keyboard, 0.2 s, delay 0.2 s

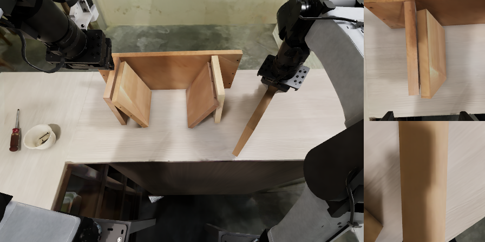R 267 399 328, 20 97 16, 81 -7 -58, 22. L -200 290 309, 1 92 39, 100 1 -3, 59. Camera 578, -1 88 48, 100 1 0

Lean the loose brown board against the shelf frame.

R> a20 f7 w11 k1 q1 l1 x22
